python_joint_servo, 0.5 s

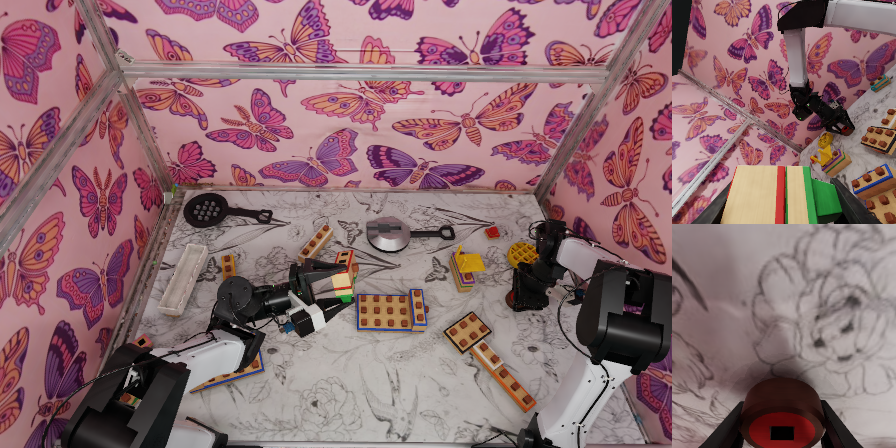R joints -16 113 76 -49 -2 90, 360 -391 22, 7 4 -100, -97 25 -6, 51. L joints -22 80 26 73 57 41, 247 49 271, 16 -97 17, -51 -23 -83, 63. Camera -116 71 879, 64 -1 -77, 0 -100 1
right.servo_j([-0.274, 1.976, 1.321, -0.854, -0.041, 1.569])
right.gripper.move(0.051)
left.servo_j([-0.390, 1.398, 0.456, 1.266, 1.000, 0.724])
left.gripper.move(0.063)

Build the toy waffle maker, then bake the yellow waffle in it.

right.servo_j([-0.271, 2.005, 1.318, -0.870, 0.003, 1.586])
right.gripper.move(0.036)
left.gripper.move(0.049)
